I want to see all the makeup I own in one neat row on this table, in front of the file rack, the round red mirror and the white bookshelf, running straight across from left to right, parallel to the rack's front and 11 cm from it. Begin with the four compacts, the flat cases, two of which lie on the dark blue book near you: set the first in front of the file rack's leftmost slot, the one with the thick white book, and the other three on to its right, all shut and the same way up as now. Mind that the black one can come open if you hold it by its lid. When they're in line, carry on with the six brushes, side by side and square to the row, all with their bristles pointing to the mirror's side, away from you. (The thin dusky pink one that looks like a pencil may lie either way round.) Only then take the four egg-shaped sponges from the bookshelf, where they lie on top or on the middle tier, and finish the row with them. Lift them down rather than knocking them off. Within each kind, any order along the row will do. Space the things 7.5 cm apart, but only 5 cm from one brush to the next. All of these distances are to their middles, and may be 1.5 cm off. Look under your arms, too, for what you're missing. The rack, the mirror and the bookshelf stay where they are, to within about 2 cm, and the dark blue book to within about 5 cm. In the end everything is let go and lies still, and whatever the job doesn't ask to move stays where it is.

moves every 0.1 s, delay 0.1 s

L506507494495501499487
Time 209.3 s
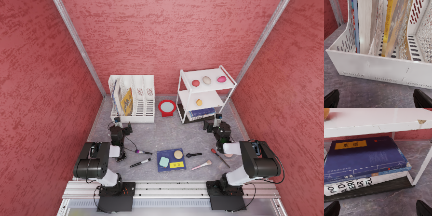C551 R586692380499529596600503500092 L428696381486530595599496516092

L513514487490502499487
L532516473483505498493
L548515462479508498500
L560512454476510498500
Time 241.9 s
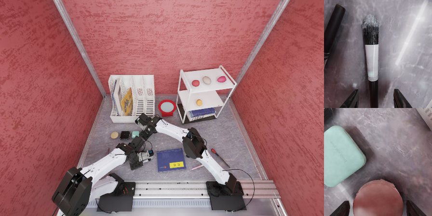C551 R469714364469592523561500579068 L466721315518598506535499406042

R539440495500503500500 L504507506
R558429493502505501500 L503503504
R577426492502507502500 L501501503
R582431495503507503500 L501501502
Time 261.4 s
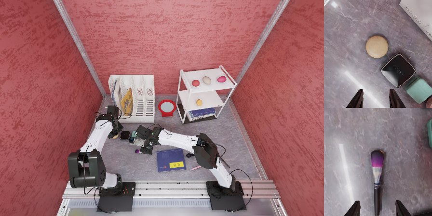C551 R470706330464593507519500598042 L419694355473593525569501572032

R498538500500501499500
R498529500
R498520499
R500510499
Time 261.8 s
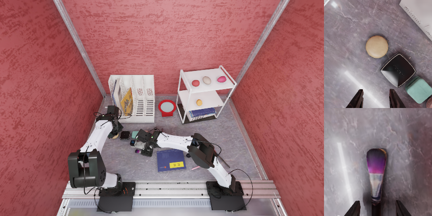C551 R470716330465593506519501598042 L419694355473593525569501572032

R500505499
R501503499
R502504498
R503504498
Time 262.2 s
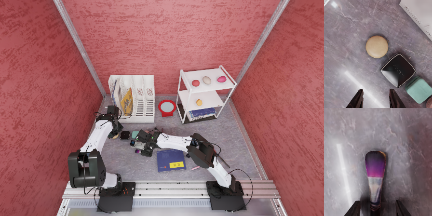C551 R469717331463593507519500598042 L419694355473593525569501572032

R503503499
R502501500
hold
hold
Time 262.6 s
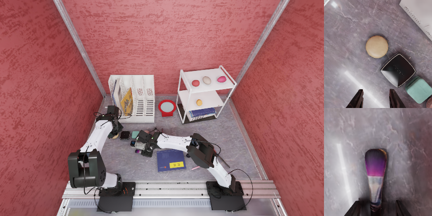C551 R470718331464593507520501598042 L419694355473593525569501572032

R502501500
R502501499
R502501499
R502501499
R502501499
R502501499
R502501499
R502501499500500498460
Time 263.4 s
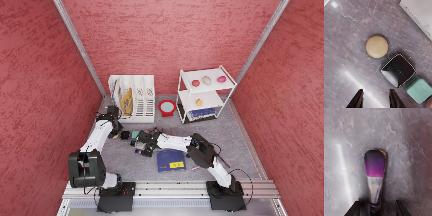C551 R469718331464593507520501598042 L419694355473593525569501572032

R501500499500500498460
R501500499499500498480
R500500500500500499488
R502493500499500498488
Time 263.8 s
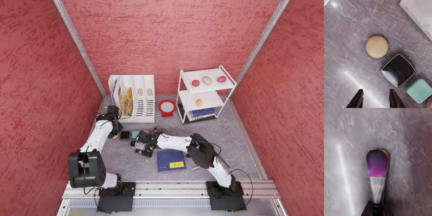C551 R470718330464593507520500598013 L419694355473593525569501572032

R504487499499501497488
R509469505499509498490
R511453513500517501490
R526450530502535504490
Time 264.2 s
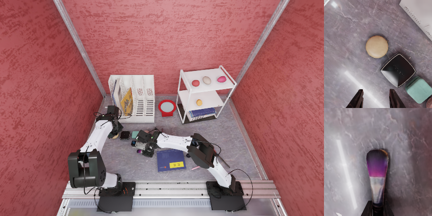C551 R473717330470595506524501597013 L419694355473593525569501572032

R538448544504551507490
R551455555505561508490
R558468558505565507490
R560479556505565506490
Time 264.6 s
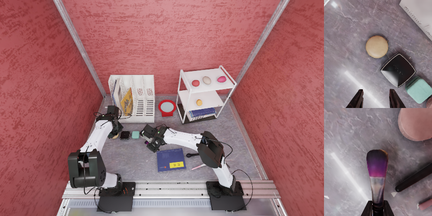C551 R486708340477595519564499577013 L419694355473593525569501572032

R559483553505565506490
R554488552506562507490
R550491552507558508490
R533505539507541507490
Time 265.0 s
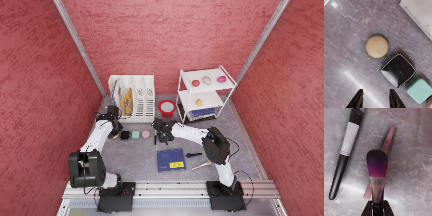C551 R505709355495595530597497525013 L419694355473593525569501572032

R518518527506525506490
R506522514505512504490
R500521508503505503490
R497511509504503503490
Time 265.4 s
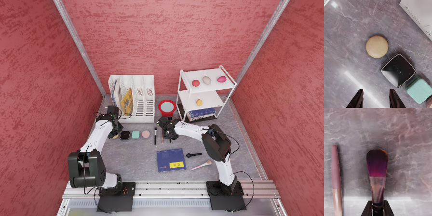C551 R514716360503595531600498498013 L419694355473593525569501572032

R495502510505502503490
R495499509504501503490
R496499509504501502490
R497499509503501502490
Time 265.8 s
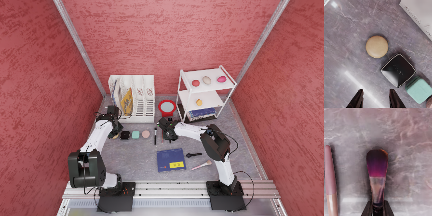C551 R513717360502595533600499497013 L419694355473593525569501572032

R497499508503501502490
R497499507503501501490
R498498505
R499499503
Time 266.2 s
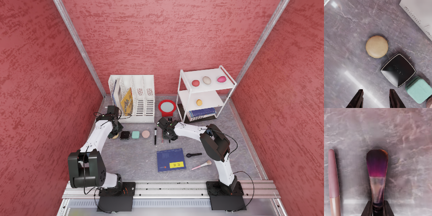C551 R512717362501594534600500497013 L419694355473593525569501572032

R499498502
R499498501
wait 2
R499499500500499500520
R499499500500499500520
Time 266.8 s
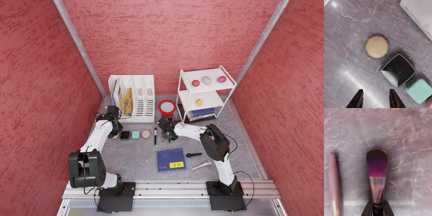C551 R512717362501594535600500496014 L419694355473593525569501572032

R502493498499500499516
R505487496498500498500
R509468491496505499500
R513451486496510500500
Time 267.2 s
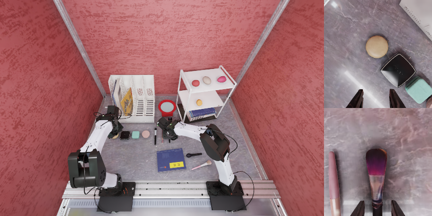C551 R513716362502594534600499496032 L419694355473593525569501572032

R528450468494524503510
R542454451493536505510
R555469436490544506506
R560485428486548506500
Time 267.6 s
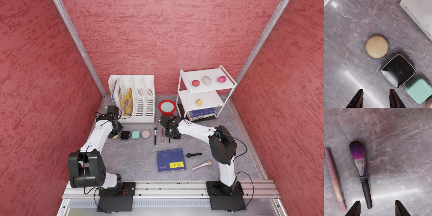C551 R520704355507595530596501474041 L419694355473593525569501572032

R560495425485548508500
R558497425485549509500
R556495425487549511500
R556494428488549512500
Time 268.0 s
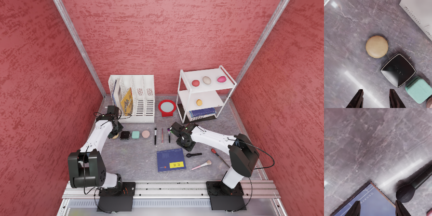C551 R539703334512598514575501434042 L419694355473593525569501572032

R552497434490545512500
R547500440491540511500
R534506455492528508500
R523510467493518505500
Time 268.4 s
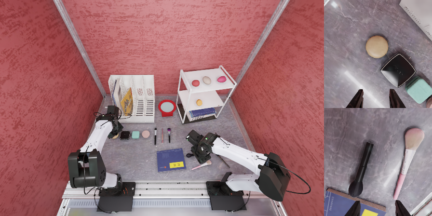C551 R556702317504600506541504409042 L419694355473593525569501572032

R512508479494510503500
R506505485495505502500
R502501490497503503500
R502500491497502503500
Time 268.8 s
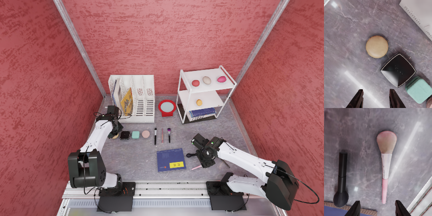C551 R560704312503600503531501405042 L419694355473593525569501572032

R502500491497502502500
R502500492497501502500
R502500492
R503500494
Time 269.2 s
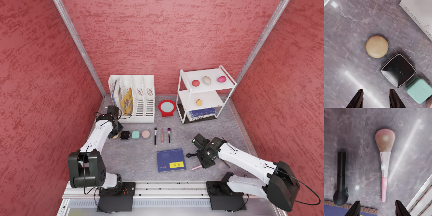C551 R559704312501600502530502405042 L419694355473593525569501572032

R503501495
R502501497
R501500498
hold
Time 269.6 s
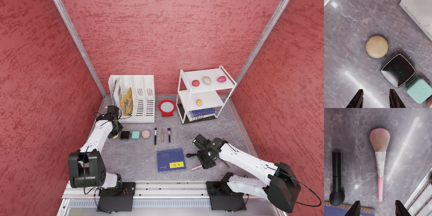C551 R560704310500600500530500404042 L419694355473593525569501572032

hold
hold
hold
R498514504502500501500
R496527507503500502500
